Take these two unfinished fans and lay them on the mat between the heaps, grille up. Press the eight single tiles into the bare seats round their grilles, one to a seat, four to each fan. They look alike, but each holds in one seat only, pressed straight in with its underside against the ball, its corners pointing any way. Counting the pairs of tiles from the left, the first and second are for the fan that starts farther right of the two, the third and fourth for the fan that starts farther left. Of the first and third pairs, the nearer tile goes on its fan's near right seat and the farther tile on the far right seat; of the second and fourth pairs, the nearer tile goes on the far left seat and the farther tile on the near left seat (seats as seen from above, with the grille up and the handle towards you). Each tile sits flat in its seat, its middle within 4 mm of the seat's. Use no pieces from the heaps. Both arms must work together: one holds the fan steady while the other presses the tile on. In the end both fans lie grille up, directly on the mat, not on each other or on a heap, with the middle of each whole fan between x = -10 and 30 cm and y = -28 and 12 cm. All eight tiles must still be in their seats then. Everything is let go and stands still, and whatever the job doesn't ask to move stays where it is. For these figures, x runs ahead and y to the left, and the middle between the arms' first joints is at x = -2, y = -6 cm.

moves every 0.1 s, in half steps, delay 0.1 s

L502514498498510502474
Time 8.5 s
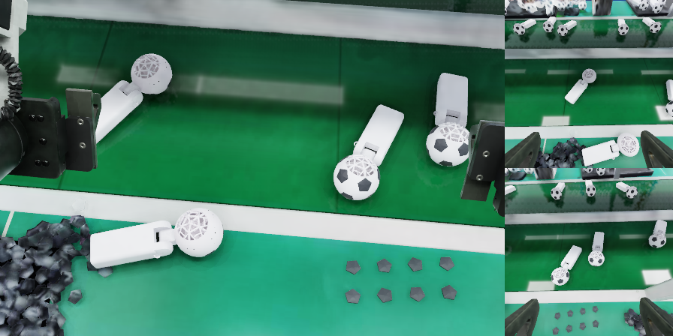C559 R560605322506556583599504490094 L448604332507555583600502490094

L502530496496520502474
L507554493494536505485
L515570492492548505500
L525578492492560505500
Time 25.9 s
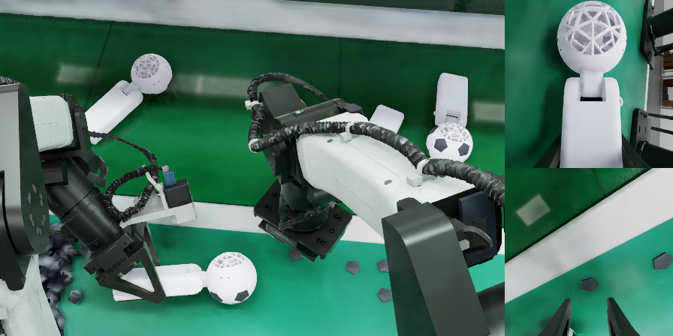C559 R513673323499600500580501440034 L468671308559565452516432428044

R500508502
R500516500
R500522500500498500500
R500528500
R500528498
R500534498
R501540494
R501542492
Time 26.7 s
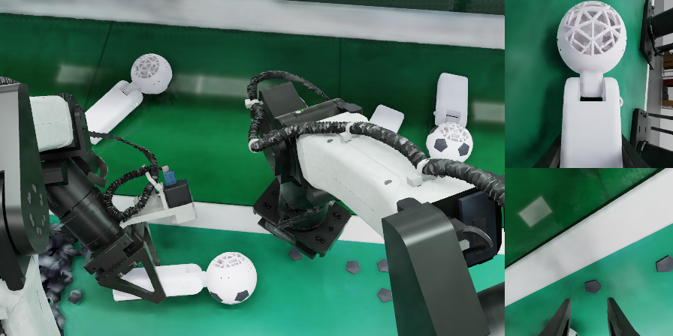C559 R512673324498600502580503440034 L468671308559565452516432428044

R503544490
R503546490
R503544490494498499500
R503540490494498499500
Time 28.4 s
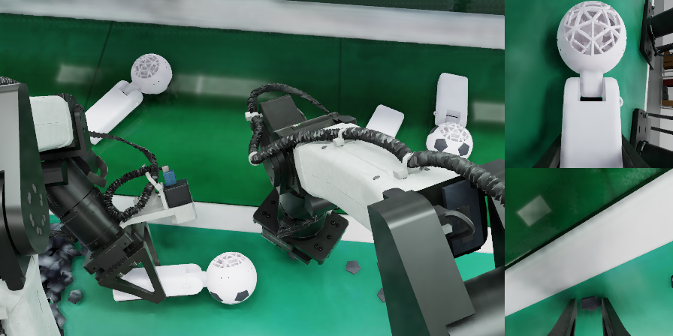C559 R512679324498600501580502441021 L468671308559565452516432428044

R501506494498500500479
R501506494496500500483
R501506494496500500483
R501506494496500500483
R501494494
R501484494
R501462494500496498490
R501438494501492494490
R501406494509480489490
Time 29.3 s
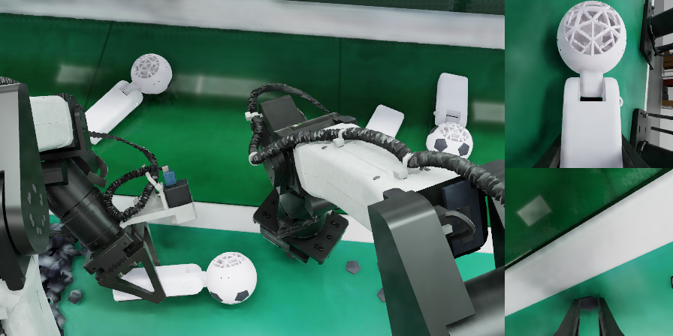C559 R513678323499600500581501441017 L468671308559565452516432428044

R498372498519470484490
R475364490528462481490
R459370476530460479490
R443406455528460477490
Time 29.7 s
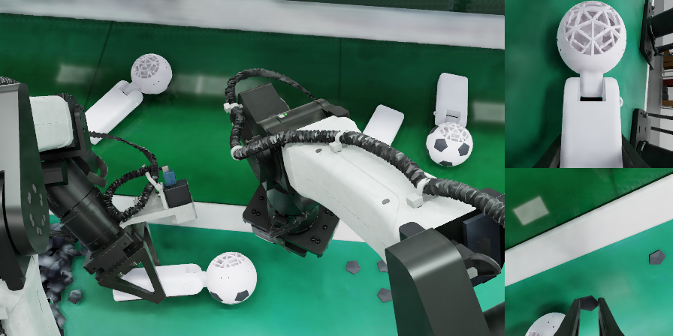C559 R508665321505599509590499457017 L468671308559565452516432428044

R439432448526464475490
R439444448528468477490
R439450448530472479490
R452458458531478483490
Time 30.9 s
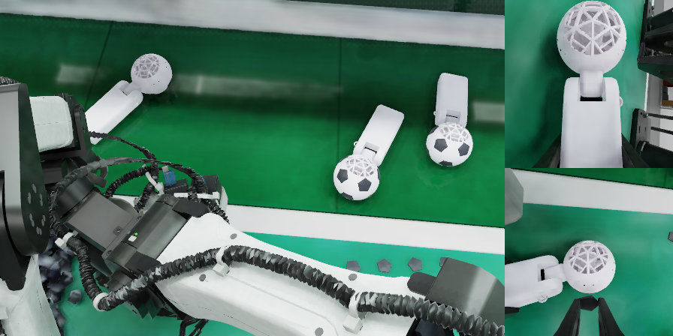C559 R489661307517593532598484493017 L468671308559565452516432428044

R503480512508506503490
R501482510508506503490
R499482508506504503490
R499484506504502504490
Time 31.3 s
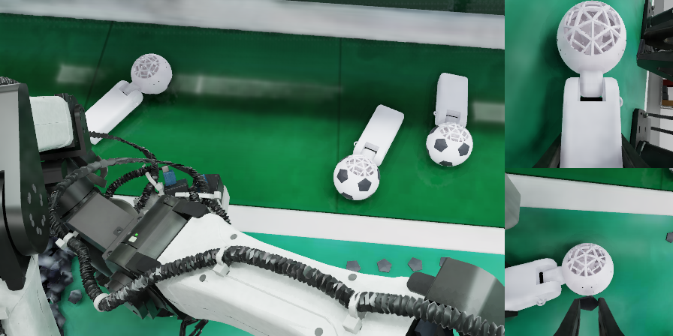C559 R489660307518592533598484490017 L468671308559565452516432428044

R496484504
R496484504
R496486502
R498490502
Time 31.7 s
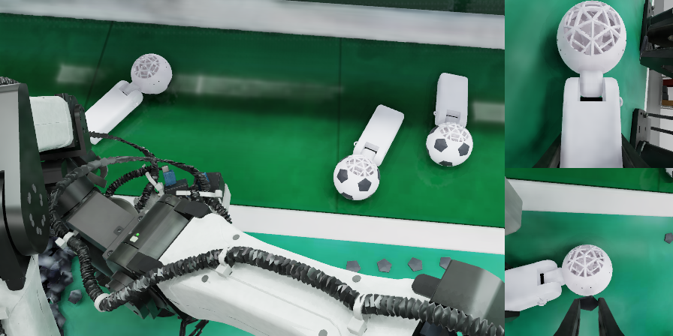C559 R489659308517592535598485490017 L468671308559565452516432428044

R500496500
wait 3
R502504502
R502508504
R503512506
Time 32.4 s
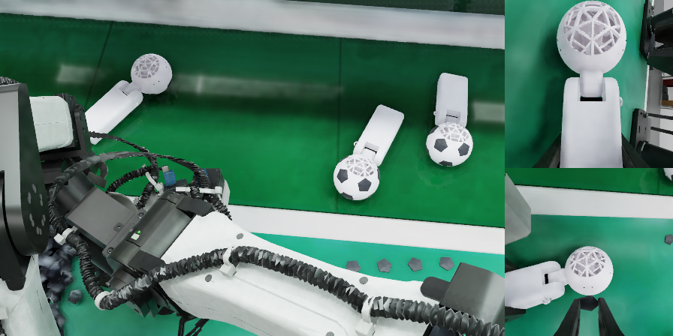C559 R489658308517592535598486489017 L468671308559565452516432428044

R503516506
R501518506
R501522506498498498490
R498524504
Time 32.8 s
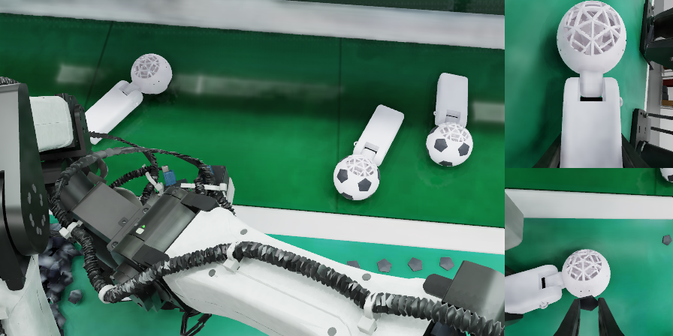C559 R490658309517592535598486488017 L468671308559565452516432428044

R496526504498498496490
R496526502496496496490
R496526500496496496490
R496526500496496496490
R496526500496496496490
R496526500496496496490
R496524500496496496490
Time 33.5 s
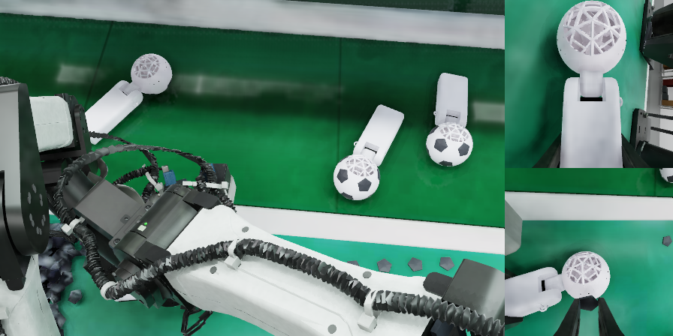C559 R490659310517592535598486488017 L468671308559565452516432428044

R500520498
R502512496
R504508496
R503506494
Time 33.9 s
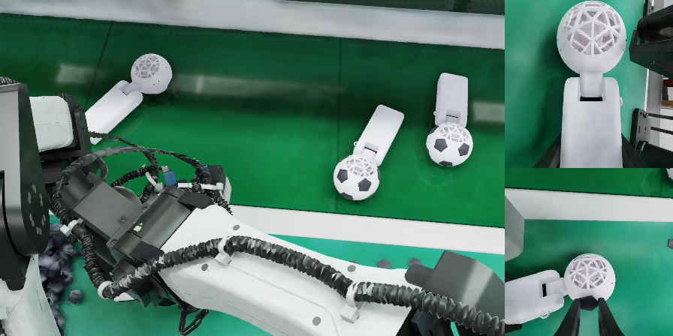C559 R489661310517592535598485489017 L468671308559565452516432428044

R504506496
R502504496
R502502496
hold
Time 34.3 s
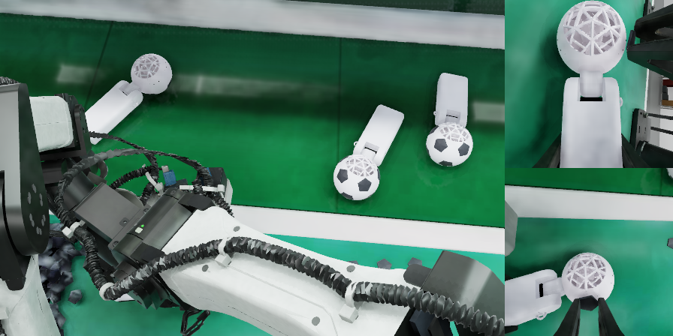C559 R490661310518592534598485489017 L468671308559565452516432428044

hold
R500502498
R500504498
R500504498
R500504498
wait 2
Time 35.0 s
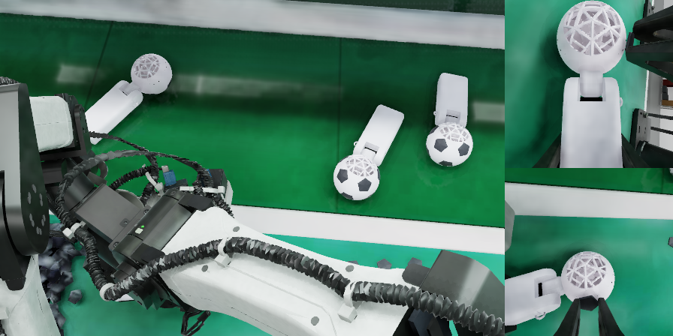C559 R490662310518593533598485489017 L468671308559565452516432428044

R500504500500500498490
R498508502
R500512504500502496490
R500512504
R500510504
R500504500
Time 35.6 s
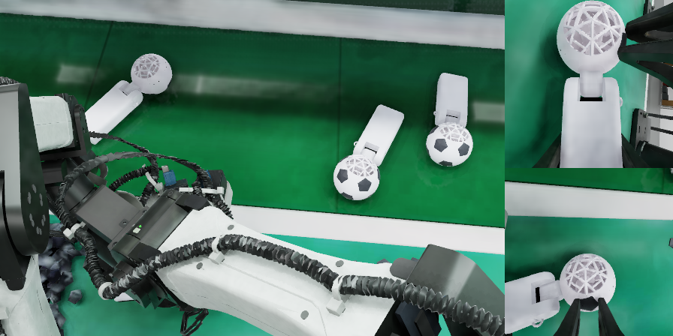C559 R490663310520592533598483489017 L468671308559565452516432428044

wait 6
R500504500498502500514
R500504500498502500507
R500504500498502500505
hold
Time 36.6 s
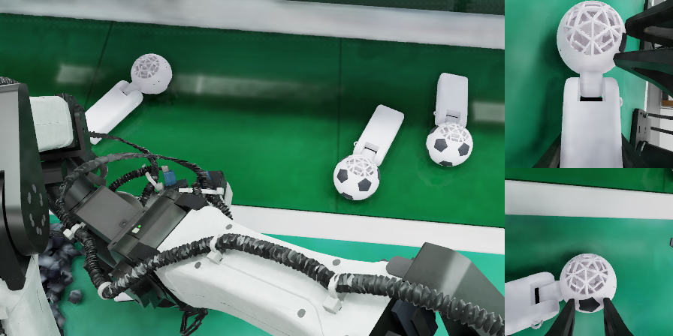C559 R490664310519593533598484489024 L468671308559565452516432428044

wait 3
R500494498500500500500
R500488496502500502500
R495474492504496504500
R493460487507494507500
R492436479503496510509
R494438480503498510509
R492442485503498510506
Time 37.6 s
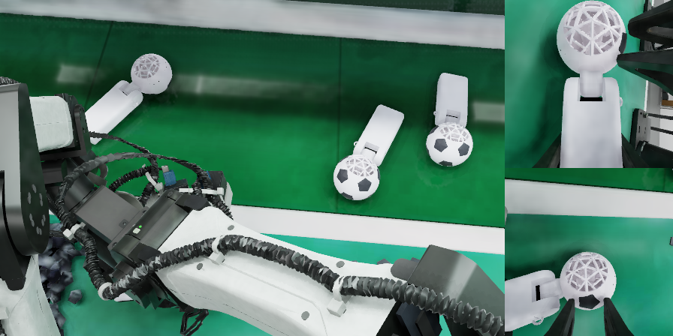C559 R490662309519593532598484489032 L468671308559565452516432428044

R489452491505498510500
R489460493505498508500
R487460495505498510500
R487460495507496509500
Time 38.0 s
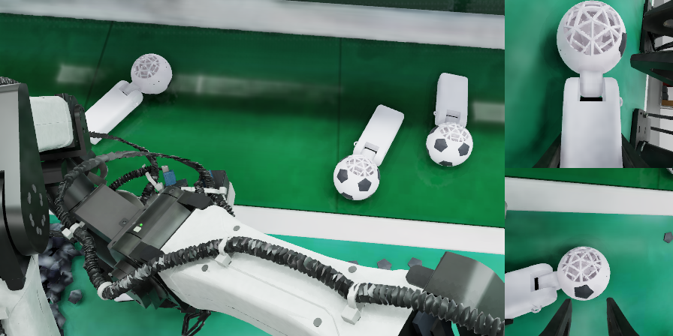C559 R490660308519593531598484489033 L468671308559565452516432428044

R488464497507496509500
R494476499505498506500
R498490500
hold
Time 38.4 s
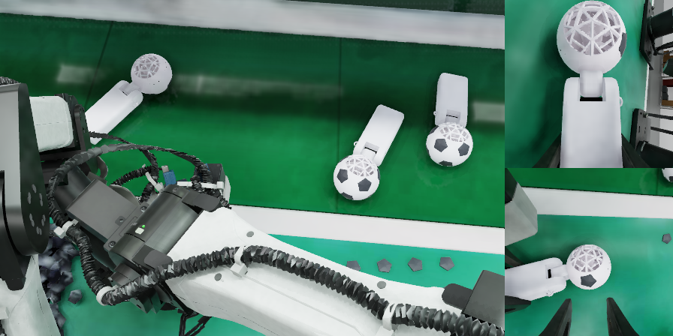C559 R489655308514593534599488490033 L468671308559565452516432428044

R502504500
R500504502
R500504502
R500504502
R500504502
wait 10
R527506507496502502500
R554508515490504505500
R593512525481506510500
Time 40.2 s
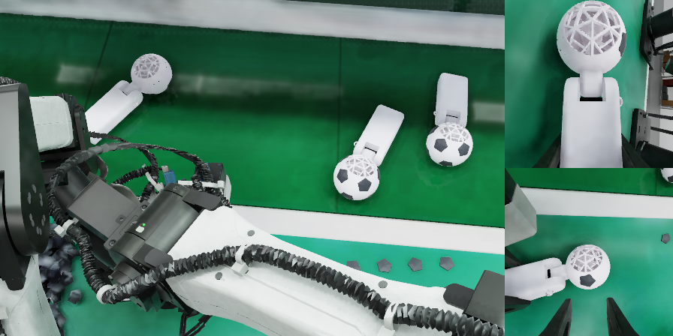C559 R490656308515593533599488489033 L468671308559565452516432428044

R619508529475508516500
R623510528474504523500
R617518525472500525500
R602544518468494525500
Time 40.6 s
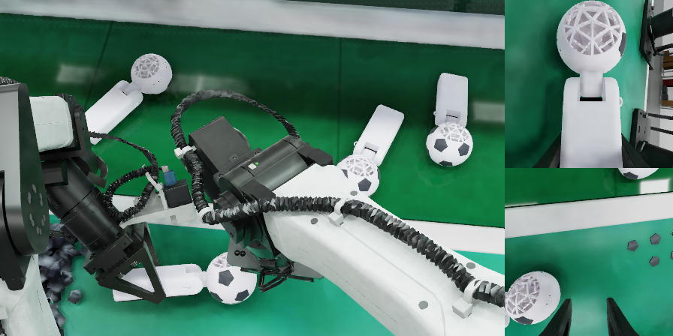C559 R515659315513598517597491476033 L468671308559565452516432428044

R592564517468492527500
R565578512472490525500
R545586508474490523500
R518566504484488518500
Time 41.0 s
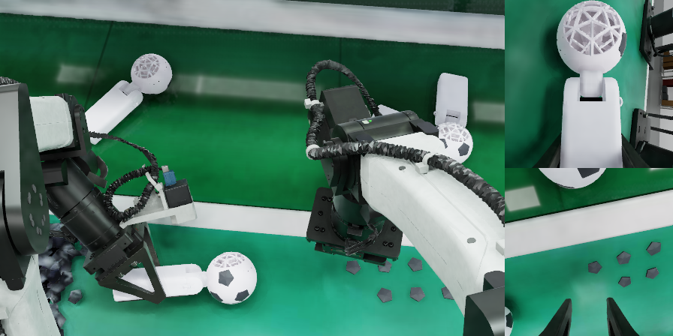C559 R531668318505600502596495472033 L468671308559565452516432428044

R504546504493488515500
R496524500499490512500
R494516497499492510500
R493512495499494508500
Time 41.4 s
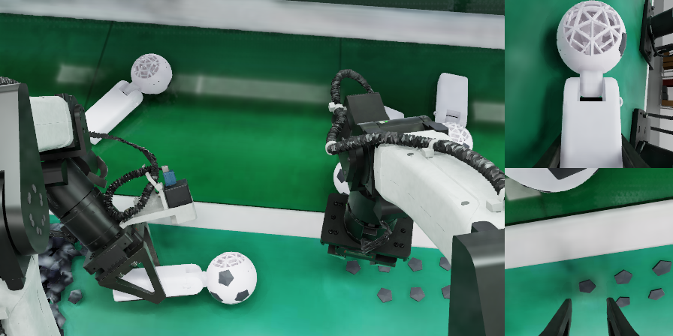C559 R532673320502600500597499476033 L468671308559565452516432428044

R493512493497496506500
R495512490497498506500
R495512490497498506500
R495510490496498504500
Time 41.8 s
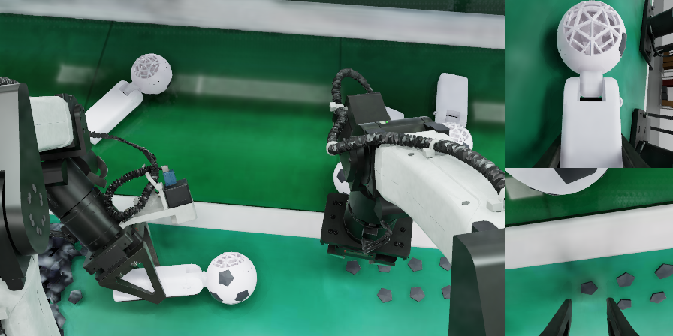C559 R532673319500600500597500477033 L468671308559565452516432428044

R495506494
R498504498
hold
hold
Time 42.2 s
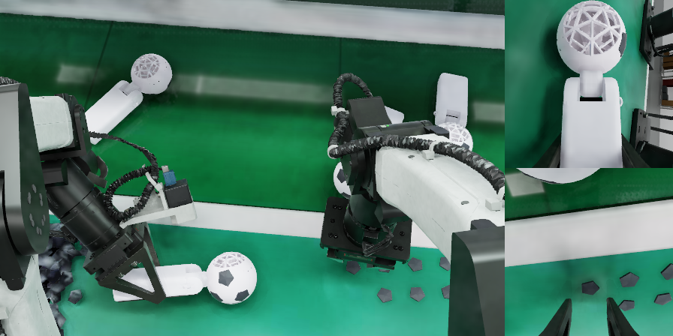C559 R532674319499600499597501478033 L468671308559565452516432428044

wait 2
R502508500
R502514500
R502518500
R502512502
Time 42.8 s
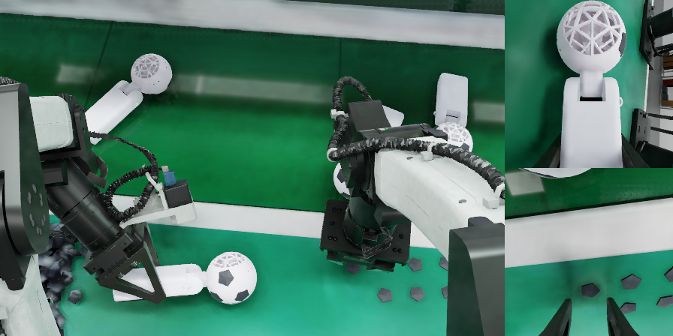C559 R532676318499600498597501478033 L468671308559565452516432428044

R503510506
R503512506
R502514504
R502514502
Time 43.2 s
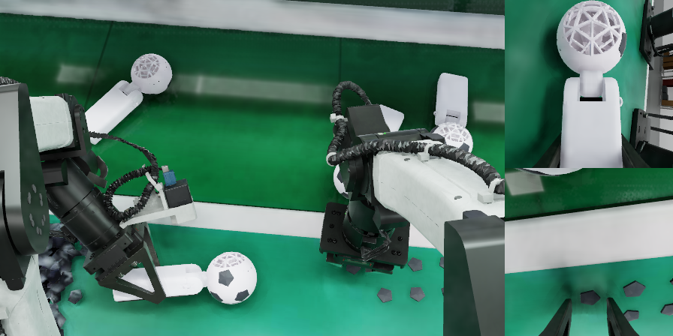C559 R532678318499600498597501478033 L468671308559565452516432428044

R502506504
R500504504
R502504502
R502504502
R502504502
R502504502
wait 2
R500504500500500502493
R500502500500500502493
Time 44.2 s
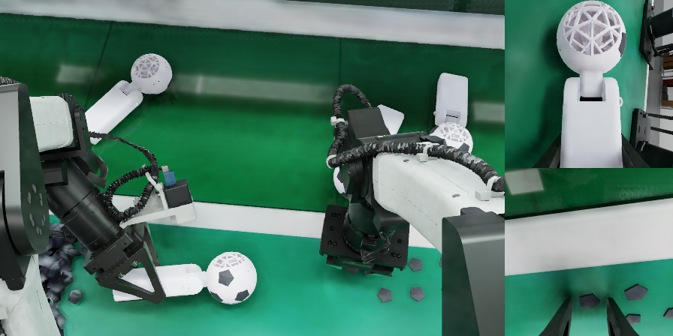C559 R531679318498600498597502478031 L468671308559565452516432428044

R502502500500500500489
R502504500500500500493
R500504500500500500476
R500504498500500500479
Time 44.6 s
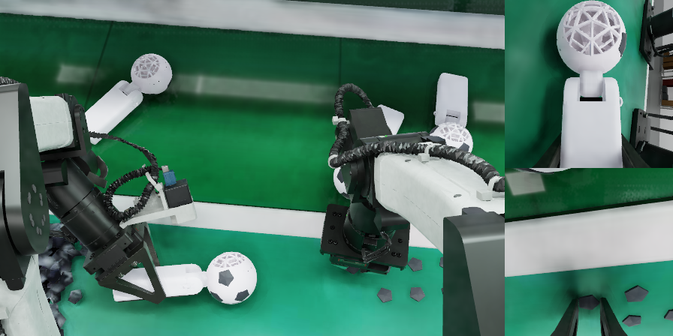C559 R532679319498600499597502477018 L468671308559565452516432428044

R500504498498500500483
R500504498498500500483
R500504498498500500483
R500492498
R500480498
R500462498498498504490
R500442500499498510490
R492420499499494526490
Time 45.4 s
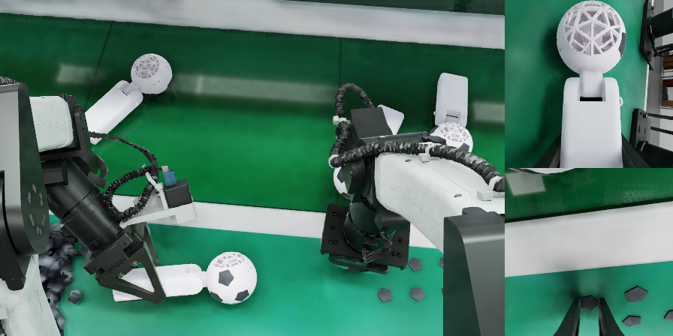C559 R532678318497600497597503477018 L468671308559565452516432428044

R482398502500490538490
R457396496503488548490
R436402486501486554490
R415422476499484556490
